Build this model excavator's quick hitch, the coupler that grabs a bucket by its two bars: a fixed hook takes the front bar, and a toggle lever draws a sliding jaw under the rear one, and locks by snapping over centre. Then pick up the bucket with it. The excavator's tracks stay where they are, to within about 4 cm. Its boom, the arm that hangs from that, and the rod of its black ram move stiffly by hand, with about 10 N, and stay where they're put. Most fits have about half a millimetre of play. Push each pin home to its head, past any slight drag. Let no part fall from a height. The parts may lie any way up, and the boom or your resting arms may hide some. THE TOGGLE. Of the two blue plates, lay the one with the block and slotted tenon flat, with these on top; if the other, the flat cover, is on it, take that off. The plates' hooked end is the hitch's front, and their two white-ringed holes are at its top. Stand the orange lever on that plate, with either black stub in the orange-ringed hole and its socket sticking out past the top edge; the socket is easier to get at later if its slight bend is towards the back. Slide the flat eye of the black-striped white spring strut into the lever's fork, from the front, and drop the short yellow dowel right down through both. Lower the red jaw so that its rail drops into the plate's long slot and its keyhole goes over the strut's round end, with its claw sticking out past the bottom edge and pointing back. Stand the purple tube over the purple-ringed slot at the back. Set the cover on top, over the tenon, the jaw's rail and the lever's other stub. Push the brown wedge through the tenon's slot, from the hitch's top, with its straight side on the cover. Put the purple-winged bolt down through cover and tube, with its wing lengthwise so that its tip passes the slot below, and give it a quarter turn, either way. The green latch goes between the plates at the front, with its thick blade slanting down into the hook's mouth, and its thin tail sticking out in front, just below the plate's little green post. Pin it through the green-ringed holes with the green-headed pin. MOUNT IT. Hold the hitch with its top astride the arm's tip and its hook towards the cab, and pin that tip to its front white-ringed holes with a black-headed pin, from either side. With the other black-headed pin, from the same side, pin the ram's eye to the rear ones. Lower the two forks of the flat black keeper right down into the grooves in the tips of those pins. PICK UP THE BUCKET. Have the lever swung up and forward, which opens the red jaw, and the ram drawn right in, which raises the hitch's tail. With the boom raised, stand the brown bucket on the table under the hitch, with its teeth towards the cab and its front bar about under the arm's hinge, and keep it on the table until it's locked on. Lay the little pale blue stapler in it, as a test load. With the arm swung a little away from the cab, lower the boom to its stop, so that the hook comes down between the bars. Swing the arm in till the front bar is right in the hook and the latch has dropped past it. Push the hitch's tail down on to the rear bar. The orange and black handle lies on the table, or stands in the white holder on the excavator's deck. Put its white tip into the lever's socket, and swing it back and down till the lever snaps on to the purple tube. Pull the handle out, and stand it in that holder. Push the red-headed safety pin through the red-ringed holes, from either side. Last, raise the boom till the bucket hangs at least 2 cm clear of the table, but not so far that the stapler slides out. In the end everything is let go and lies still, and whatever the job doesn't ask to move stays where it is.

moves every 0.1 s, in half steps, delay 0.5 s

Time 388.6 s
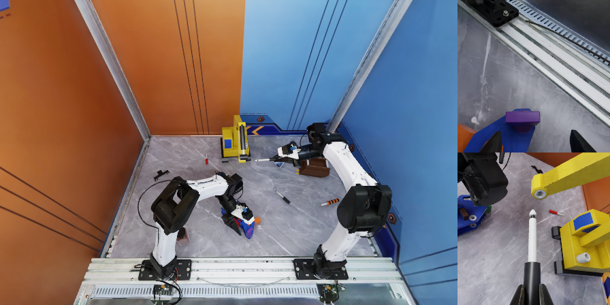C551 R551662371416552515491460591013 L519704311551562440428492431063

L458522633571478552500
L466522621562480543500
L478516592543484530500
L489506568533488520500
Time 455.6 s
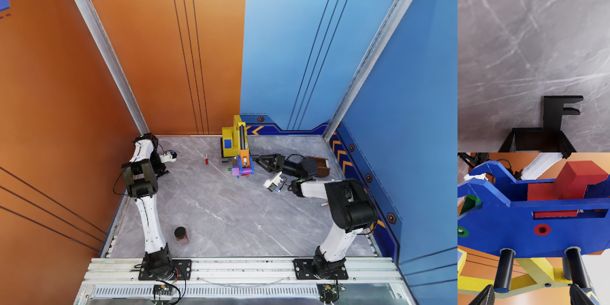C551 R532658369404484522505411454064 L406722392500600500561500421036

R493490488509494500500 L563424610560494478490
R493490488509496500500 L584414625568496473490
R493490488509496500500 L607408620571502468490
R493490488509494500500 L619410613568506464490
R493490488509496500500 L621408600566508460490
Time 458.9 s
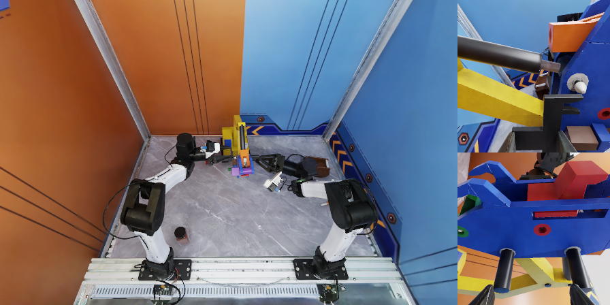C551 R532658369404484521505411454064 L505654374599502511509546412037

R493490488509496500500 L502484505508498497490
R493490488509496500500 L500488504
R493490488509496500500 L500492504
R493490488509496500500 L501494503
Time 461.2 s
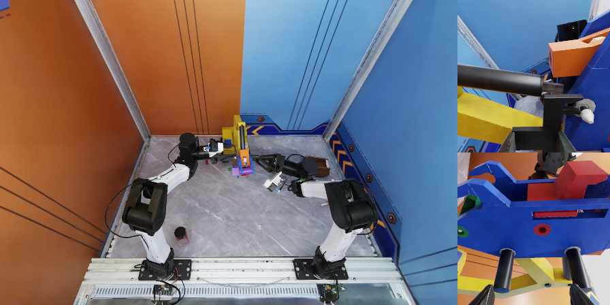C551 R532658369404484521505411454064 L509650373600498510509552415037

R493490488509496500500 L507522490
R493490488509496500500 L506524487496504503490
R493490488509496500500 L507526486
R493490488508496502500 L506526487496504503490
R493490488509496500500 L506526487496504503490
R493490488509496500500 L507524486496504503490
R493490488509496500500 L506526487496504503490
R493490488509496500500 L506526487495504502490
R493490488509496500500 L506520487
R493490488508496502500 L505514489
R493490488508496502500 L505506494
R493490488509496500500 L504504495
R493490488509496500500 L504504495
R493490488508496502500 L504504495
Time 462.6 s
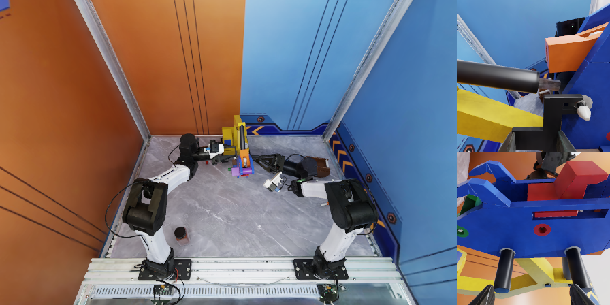C551 R532658369404484521505411454064 L509652373599499510509551415037

R493490488508496502500 L504504495
R493490488509496500500 L504504495
R493490488509496500500 L504504495
R493490488508496502500 L504504497
R493490488508496502500 L504502497
R493490488509496500500 L504502497
R493490488509496500500 L502502496
R493490488508496502500 L502502496
R493490488508496502500 L502502496
R493490488509496500500 L504502497
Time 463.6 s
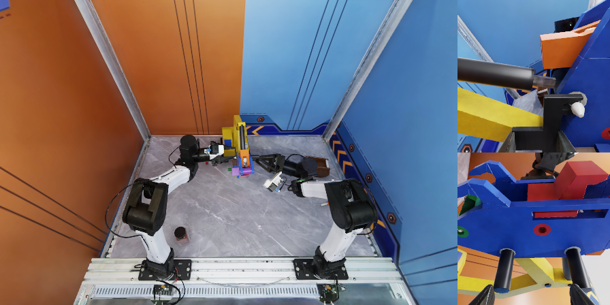C551 R532658369404484521505411454064 L510653372600499510509551414037

R493490488509496500500 L504502497
R493490488508496502500 L501502498
R493490488508496502500
R493490488509496500500
R493490488509496500500
R493490488508496502500 L503506493496504503490
R493490488508496502500 L507510486494508504490
R493490488508496502500 L508514475491512505490
R493490488509496500500 L510518465487516505490
R493490488508496502500 L512526461484518506490
R493490488508496502500 L514534458482522505490
R493490488508496502500 L512530457482522505490
R493490488509496500500 L513526455482520505490
R493490488509496500500 L513526460480520506490
R493490488508496502500 L513524464485518504490
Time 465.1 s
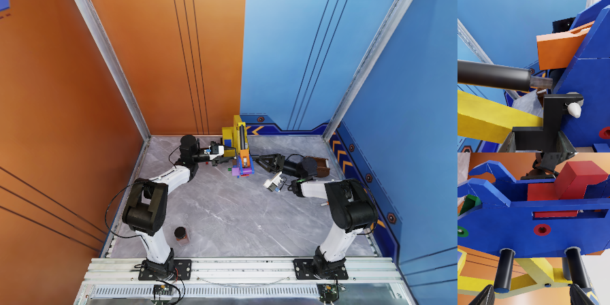C551 R532658369404484521505411454064 L510653372600499509508552415036

R493490488508496502500 L513522464487518505490
R493490488508496502500 L513522464488518506490
R493490488508496502500 L513522464488518506490
R493490488508496502500 L513522464487518505490
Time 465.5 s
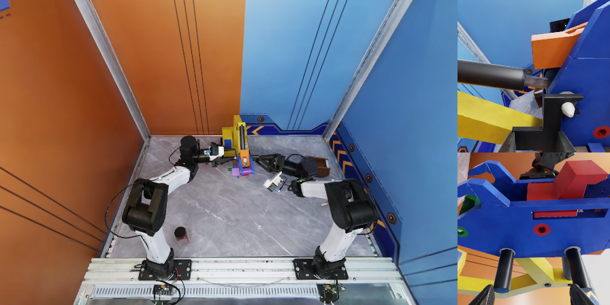C551 R532658369404484521505411454064 L510654371600499508507551414036

R493490488508496502500 L513522464487518505490
R493490488509496500500 L511522463487518505490
R493490488508496502500 L511522463487518505490
R493490488508496502500 L513522464487518505490
R493490488508496502500 L510522465487518505490
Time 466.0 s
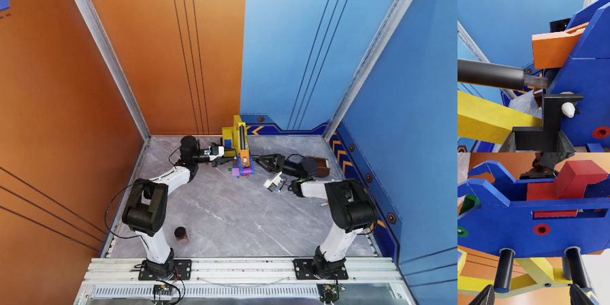C551 R532658369404484521505411454064 L510654371600500508507550414036

R493490488508496502500 L511522463487518505490
R493490488508496502500 L513522464487518505490
R493490488509496500500 L513522464487518505490
R493490488508496502500 L510522465487518505490
R493490488508496502500 L500500500500500500490
R493490488508496502500
R493490488509496500500
R493490488509496500500
R493490488508496502500
R493490488508496502500 L500500500
R493490488508496502500
R493490488508496502500
R493490488508496502500
R493490488509496500500
R493490488508496502500
R493490488508496502500
R493490488508496502500
R493490488508496502500
R493490488509496500500
R493490488508496502500
R493490488508496502500
R493490488508496502500
R493490488508496502500
R493490488508496502500
R493490488509496500500
R493490488508496502500 L500500500500500500514
R493490488508496502500 L500500500500500500511
R493490488508496502500 L500500500500500500510
R493490488508496502500 L497496507
R493490488508496502500 L496496509
R493490488508496502500 L497496507
R503488490508500502500 L488496503503498499500
R512486493509506504500 L479496499503500499500
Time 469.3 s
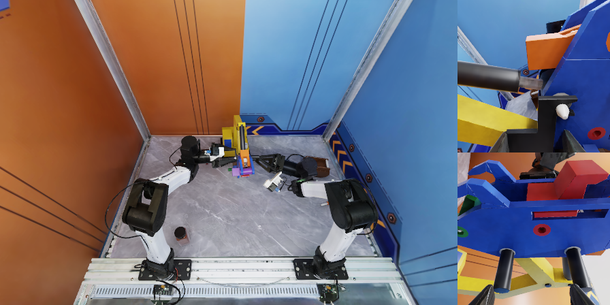C551 R532658369404484521505411454064 L510654370600500506505550413047

R528484489509506504500 L455506514486488502500
R544484483506506505500 L432514531471474504500
R556482480481504511500 L423514545454458507500
R570482489453506515500 L420512555440446509500
R565486489422506518507 L421506558438436510500
R552488479404502520507 L419500559441428512500
R540490464394496522509 L408502553444424515500
R535494464387496523505 L401508550446422516500
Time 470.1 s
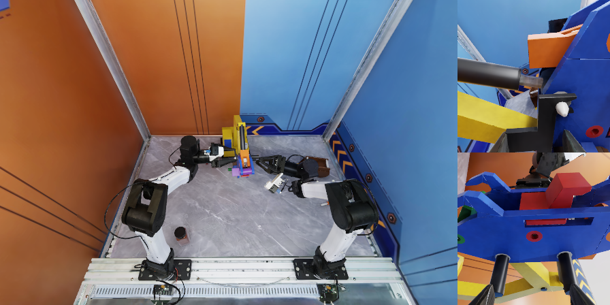C551 R532657365403483516507412453064 L509655370600501507506545411047

R533504467380496522507 L392514541447422519500
R532510471376496523505 L385514531450422520500
R532516471374496522507 L379514517451422523500
R528520474372496521505 L373512506454422527500
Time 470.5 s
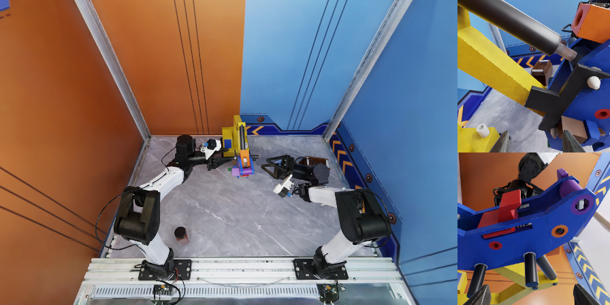C551 R537650356403482513514404476072 L502658374596513526523517404047

R528524474372494521507 L367514490456424528500
R526528477371494520505 L362516478458424531500
R527536486371498520507 L357518460458424533500
R526538492371500520505 L354518448459426536500
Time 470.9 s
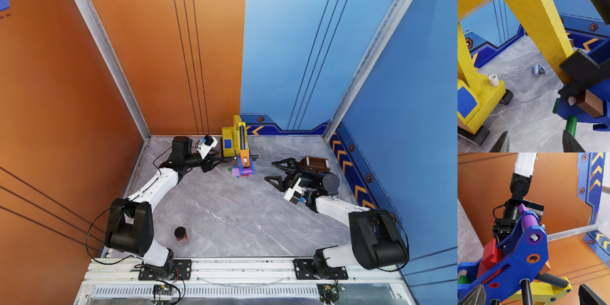C551 R539645343402481510521404521080 L493663376583534544549494413047

R528542516371506520500 L352514433462428537500
R528546538371514520500 L351512422463430540500
R532550573370524522500 L357506414468434540500
R537554598369536524500 L363498412472438540500
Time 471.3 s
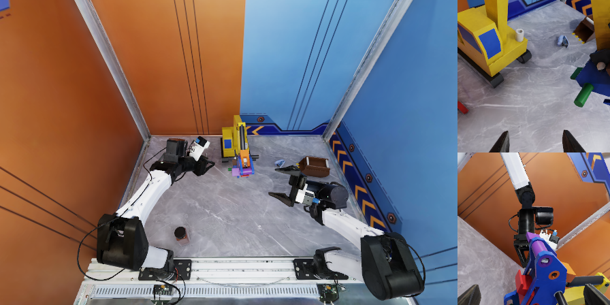C551 R540644331402481508520427565089 L481668371563557553572483433047

R546562622368546525500 L379490424479446534500
R554566632371554524500 L393484435485452531500
R561570631377558525500 L413482458495462524500
R566568625382560523500 L430480475500470518500
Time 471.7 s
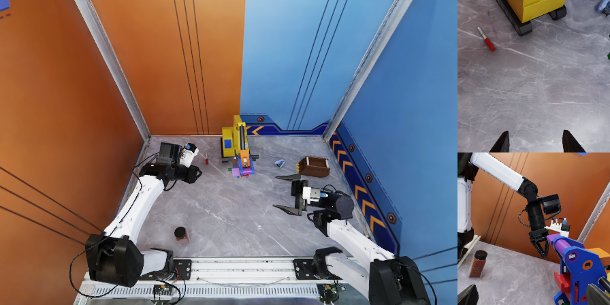C551 R541645324402482509516461591092 L468672361541575551588483455047

R571572616387562523500 L443478490505474513500
R575578607389564522500 L451478501508478511500
R580588596391566523500 L456478508511480510500
R585594587392566521500 L458476509512482508500
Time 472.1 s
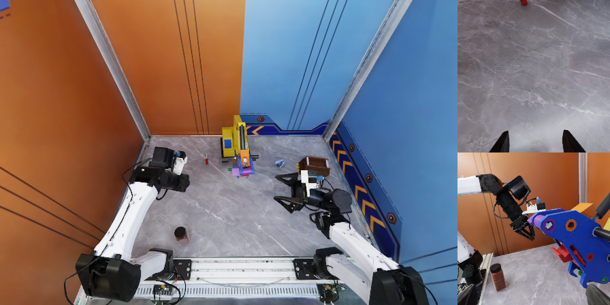C551 R544649332405485527524519595092 L455673347518588544597493475047

R589598574397568521500 L460476510512482508500
R592600562400568519500 L460476510512482508500
R594602545403570518500 L467478509510486507500
R597604533404570516500 L479486507507492503500
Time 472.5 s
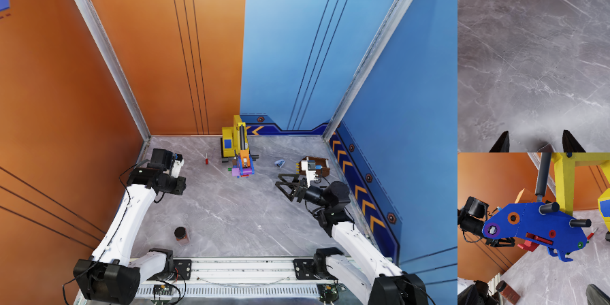C551 R549655343412496547534564569092 L452673344512590542598496480047

R598606518405572514500 L490494506504496502500
R599608506407572513500 L496498505
R600608490408574511500 L500500504
R602606478409574509500 L503500504
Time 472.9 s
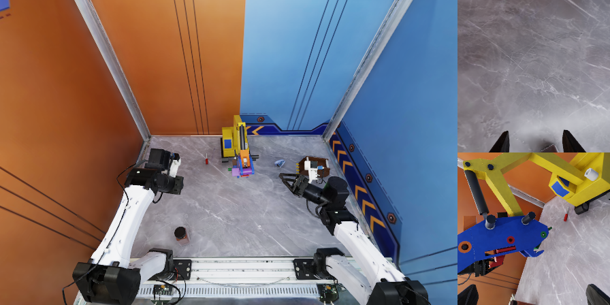C551 R555662349422511562536588531092 L450672344509590544599498483047

R600598468413574505500 L503500504
R599592461417572502500
R596570471422568496500
R597550482427564491500
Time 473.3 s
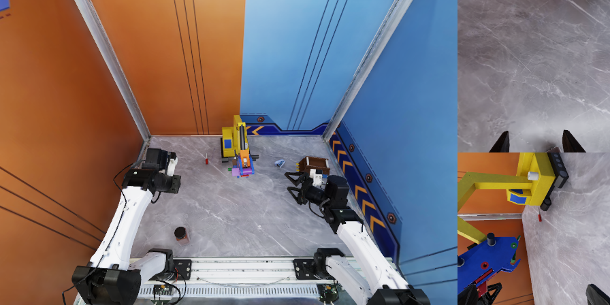C551 R564673350437534570527594478092 L447670344506589546599500487047

R599522516433554483500
R603508539437548479500
R606506566437540474500
R609506579441536471500
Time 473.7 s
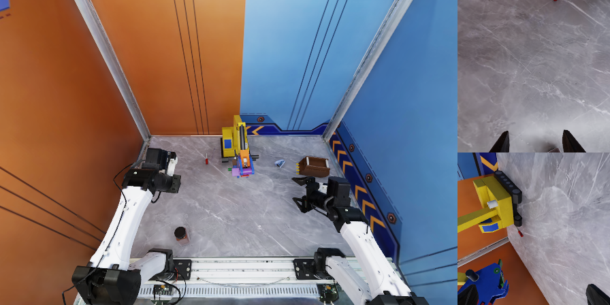C551 R571681347450554568512582444092 L447670345506588547599500487047

R612522585439532471500
R617540580439530471500
R620564569437528470500
R622580561435526469500
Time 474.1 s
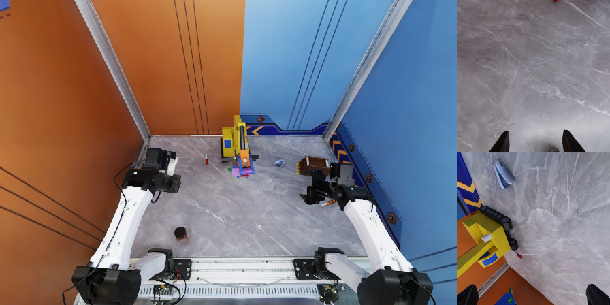C551 R580677354464573558497561421092 L447670345506588547599500487047

R623600548432524470500
R624614537432522470500
R624632520434520471500
R621640507433518472500
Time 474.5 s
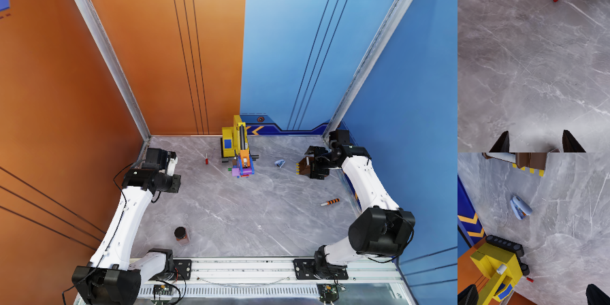C551 R590673375476586546493545411092 L447670345506588547599500487047

R612632489441516474500
R603622479447514477500
R589598458454512480500
R579576456461510484500
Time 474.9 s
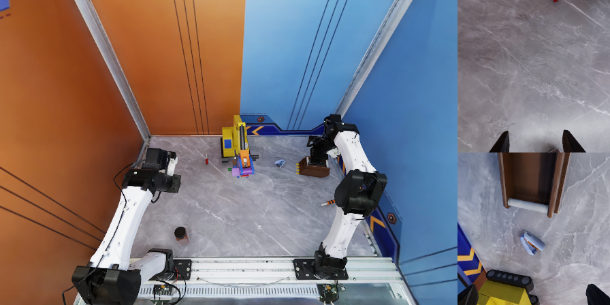C551 R599680393484594532489530405092 L447670345506588547599500487047

R571564450466508484500
R569562449468508484500
R569562449468508484500
R571562450469508485500
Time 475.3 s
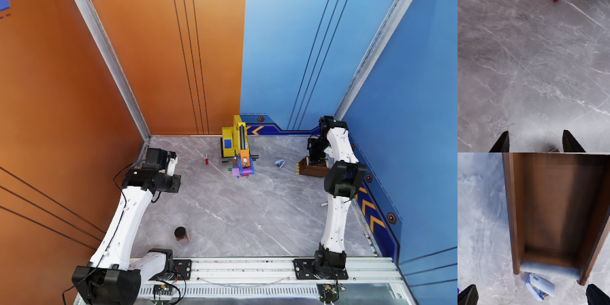C551 R608697404492598516486514402092 L447670345506588547599500487047

R571562450469508485500
R569562449469508485500
R565560452470506483500
R563560452470506483500
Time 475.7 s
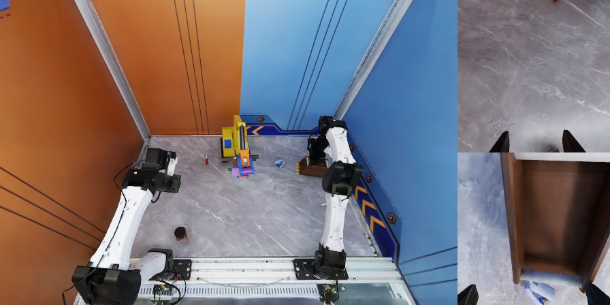C551 R609698404492599513486512402092 L447670345506588547599500487047

R562560454470504483500
R562560454472504484500
R558558457472504484500
R551556463475502483500
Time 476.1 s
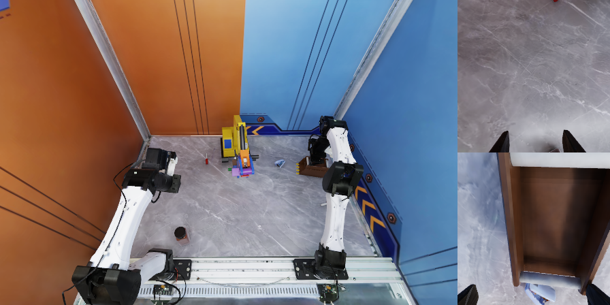C551 R610698404492599513484512402092 L447670345506588547599500487047

R549556463475502483500
R549554463475502483500
R549554463475502483500
R549554463475502483500
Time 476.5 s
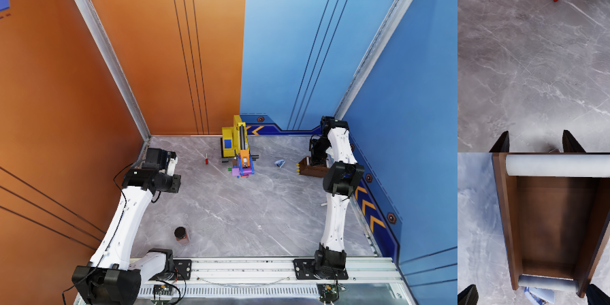C551 R611699403492599512484511402092 L447670345506588547599500487047

R549554463475502483500
R549554463475502483500
R549556463475502483500
R549556463475502483500
R549554463475502483500
R549554463475502483500
R500500500500500500500
hold
R503502499
R504504497
R504504497
R502502496
R501502498
R499500497500500500500
hold
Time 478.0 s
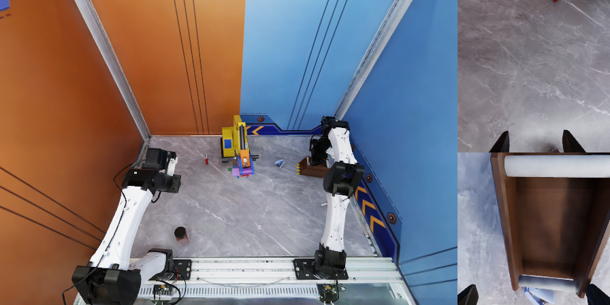C551 R611699403492599512483511402092 L447670345506588547599500487047

hold
hold
hold
hold
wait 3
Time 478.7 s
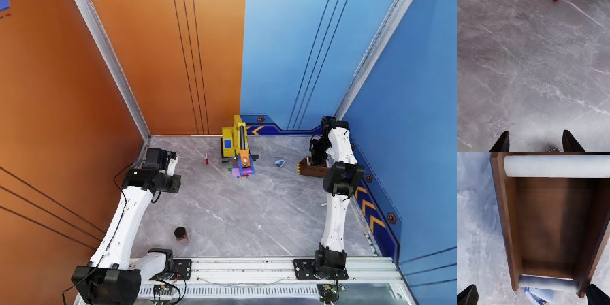C551 R611699403491599512483511402092 L447670345506588547599500487047

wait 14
R505498494501502489500
R509494491502504477500
R510508478495502478500
R512522470487500481500
R516518481487498489500
R520514492490498493500
R524522505494498495500
R531524510
R526516510
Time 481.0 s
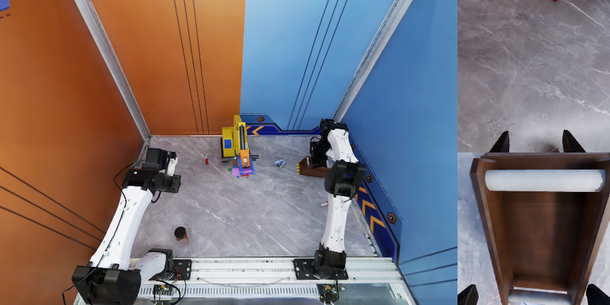C551 R613703400496600508483507402092 L447670345506588547599500487047

R517508510504500495500
R505500503504498495500
R496502498502498496500
R496490498
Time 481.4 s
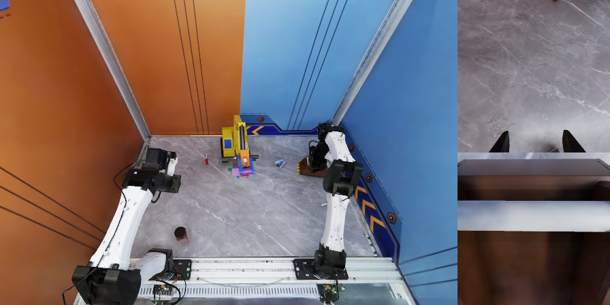C551 R615710399498600501483501401092 L447670345506588547599500487047

R497476505507498495500
R498470508507498495500
R497470505506498496500
R497468505506498496500
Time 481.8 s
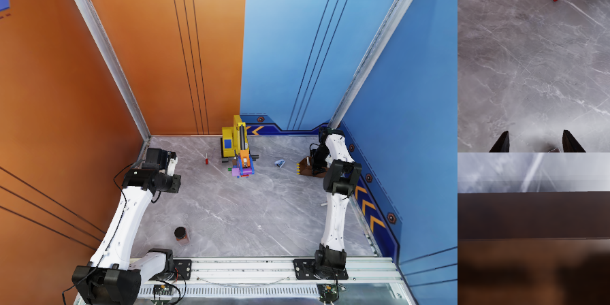C551 R618717399498600498482498402092 L447670345506588547599500487047

R497468505506498496500
R497470505506498496500
R497470505506498496500
R500470504506498496500
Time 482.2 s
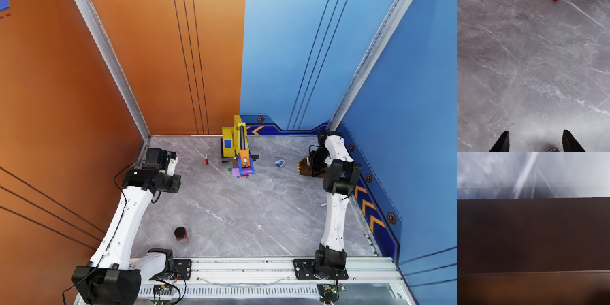C551 R618718398498600498482497402092 L447670345506588547599500487047

R498474504505498498500
R496484503
R496498500
R496506498
R496506498
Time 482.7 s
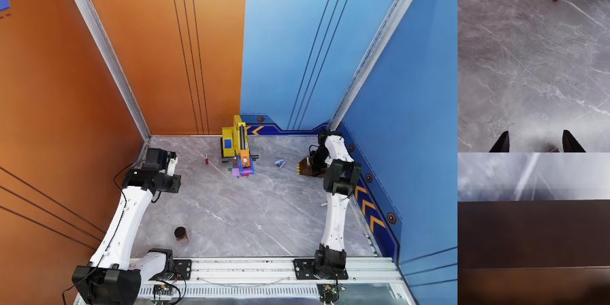C551 R618717399499600498482498402092 L447670345506588547599500487047

R499506497
R499506497
R499506497
R499506497
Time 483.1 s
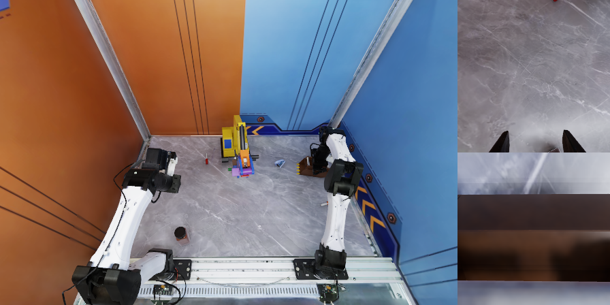C551 R618714399500600501483501402092 L447670345506588547599500487047

R499506497
R499506497
R498504499
R500504500
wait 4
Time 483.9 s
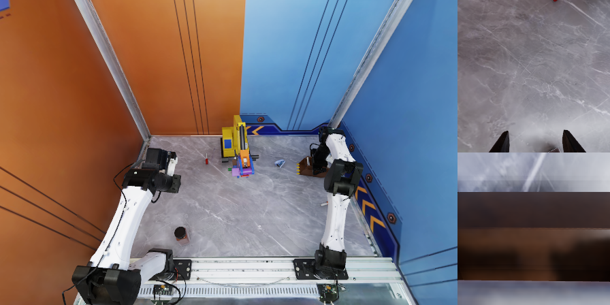C551 R618714399500600501483501401092 L447670345506588547599500487047

R500502500500500500460
R499502502500500500460
R501502503500502500460
R499502502500502500460
R499502502500500500460
R499490497
R499478493
R492456474502498501490
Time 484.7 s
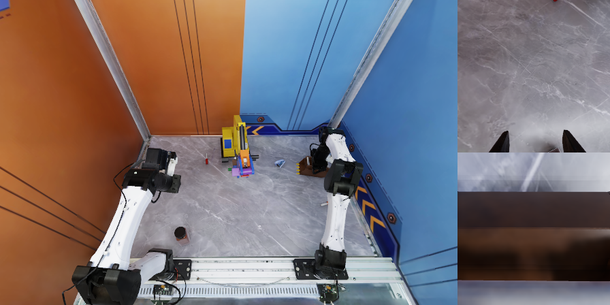C551 R618714399500600500483500401078 L447670345506588547599500487047

R488436456504496500490
R472424433503476499490
R461412428507454499490
R453412446514430498490
R445422458517412497490
R445438462516404499490
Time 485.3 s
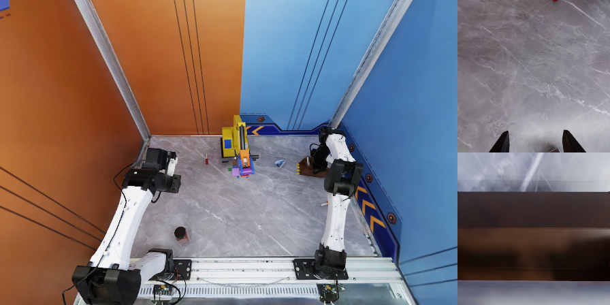C551 R618714399500600500483500401078 L447670345506588547599500487047

R447452459514398498490
R450460452513398500490
R454460449513398500490
R454460447516396499490
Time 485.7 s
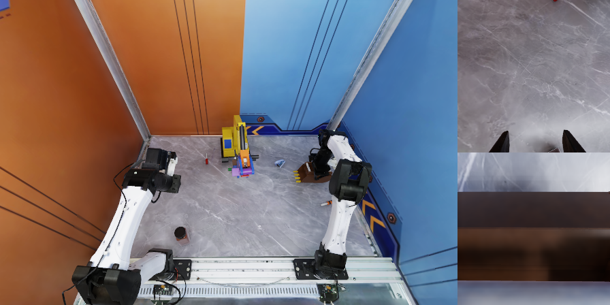C551 R611707384499600495505495400078 L447670345506588547599500487047

R454464447516396499490
R458470444515396501490
R461476443513396500490
R467484440513396500490
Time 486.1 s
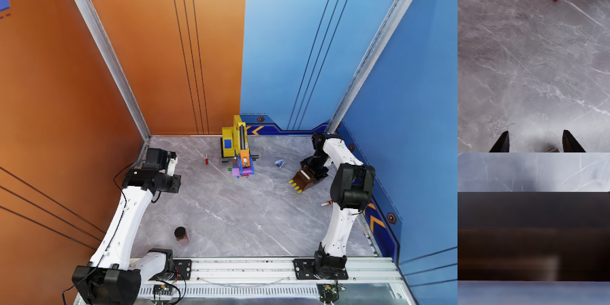C551 R603703376499600495546496411078 L447670345506588547599500487047

R466490437513396500490
R461492437513398500490
R455496441513400502490
R442498445513402502490
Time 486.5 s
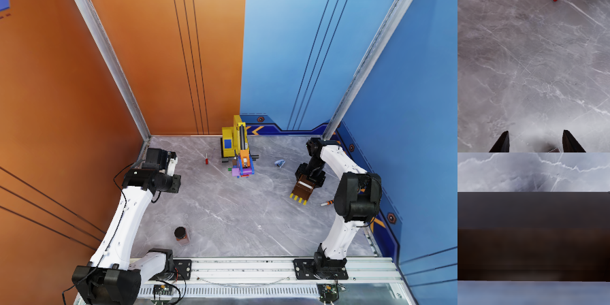C551 R594701363500600496586498449078 L447670345506588547599500487047

R432500447512402503490
R421502447512402503490
R415502446511402505490
R417502442509404504490
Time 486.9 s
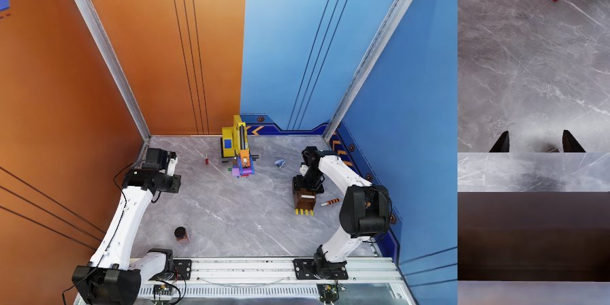C551 R587701351500600497600499497078 L447670345506588547599500487047

R420502440509404504490
R425504439508410506490
R429506439508414506490
R428506447506422505490
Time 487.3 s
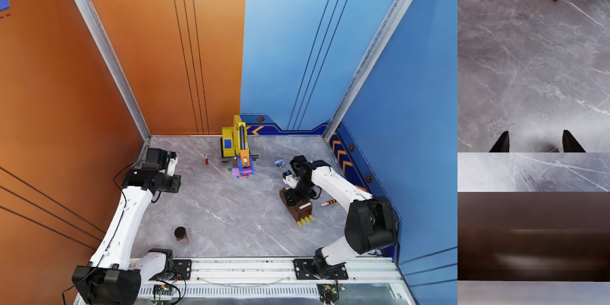C551 R576703340501600498588500547078 L447670345506588547599500487047

R422506454505428507490
R414506466505438507490
R409508472505444507490
R408516484505456509490
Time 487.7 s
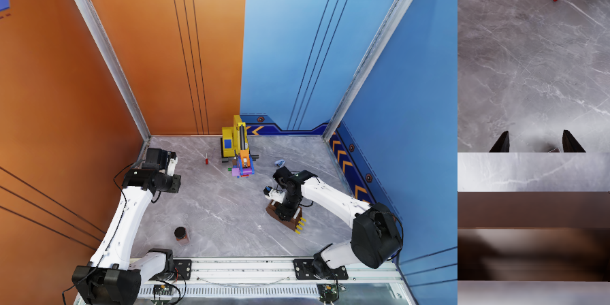C551 R563705328502600499555500584078 L447670345506588547599500487047

R403518498507466512490
R424522510507480512490
R444528515505490509490
R469524514503496508490
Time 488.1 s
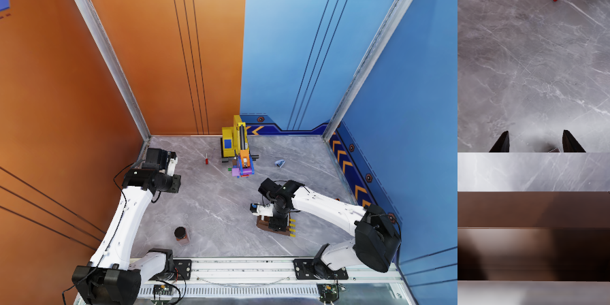C551 R551706319501600500518500598078 L447670345506588547599500487047

R481518511501498507490
R485506508503500508490
R488504506502500505490
R488504506502500505490
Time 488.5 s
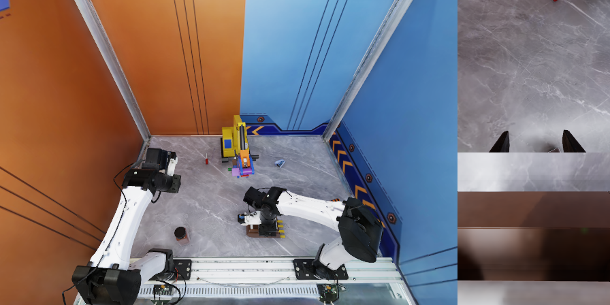C551 R540711316502600500500500600078 L447670345506588547599500487047

R488504506502500505490
R488504506502500505490
R488504506502500505490
R488504506502500505490
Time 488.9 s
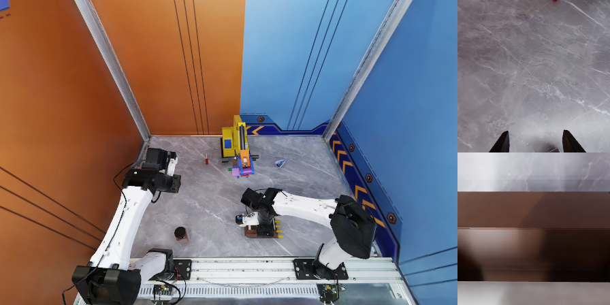C551 R539714317502600500499500600078 L447670345506588547599500487047

R490504506502500505490
R493504505
R496504503
hold
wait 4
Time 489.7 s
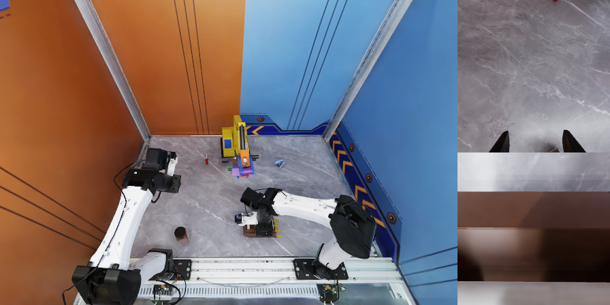C551 R537714318500600501499499600078 L447670345506588547599500487047

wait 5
R500504500500500500519 L511500510505506498500
R500504500500500500519 L524500520509514495500
R512494494496500498517 L543510530512524493508
R530478483493498492500 L562518537515534492508
R543456481492498489500 L578528535515544492509
R553438481493498492500 L585530536516546490505
R560418487494498495500 L587526531519548489507
